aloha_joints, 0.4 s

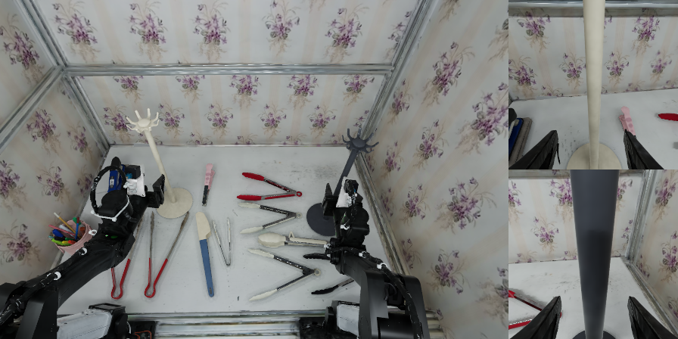R joints -8 73 18 51 -1 0, 370 -349 199, 99 -11 -6, -11 -99 0, 63. L joints -10 70 29 35 -1 0, 389 237 233, 98 -15 -10, -15 -99 0, 64. Camera -136 -58 891, 65 -2 -76, -2 -100 2
[-0.173, 1.221, 0.511, 0.607, -0.023, -0.002, 0.68, -0.139, 1.276, 0.321, 0.886, -0.023, -0.002, 0.67]

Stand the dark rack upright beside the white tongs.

[-0.173, 1.221, 0.511, 0.607, -0.023, -0.002, 0.68, -0.139, 1.262, 0.308, 0.843, -0.022, -0.005, 0.69]
